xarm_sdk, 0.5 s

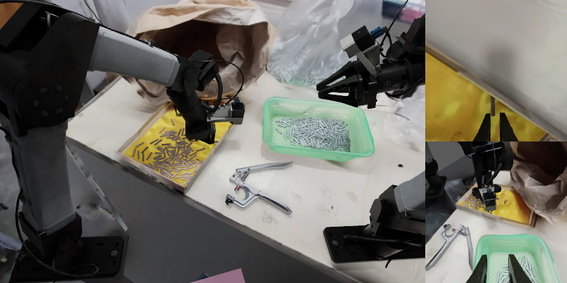R 271 -223 195, 17 90 -39, 98 -20 -5, 24. L 281 20 26, 0 -36 -93, -100 -3 1, 12. Camera -141 40 554, 62 -4 -79, -5 -100 1
right.set_servo_cartesian([271.0, -223.2, 195.1, -173.3, -66.6, 72.1])
right.set_gripper_position(224)
left.set_servo_cartesian([281.0, 20.3, 25.6, 179.1, -20.9, -88.1])
left.set_gripper_position(107)

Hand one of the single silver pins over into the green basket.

right.set_servo_cartesian([271.0, -223.2, 194.9, -173.1, -66.6, 72.0])
right.set_gripper_position(225)
left.set_servo_cartesian([281.6, 22.7, 11.0, 178.1, -19.0, -87.2])
left.set_gripper_position(98)
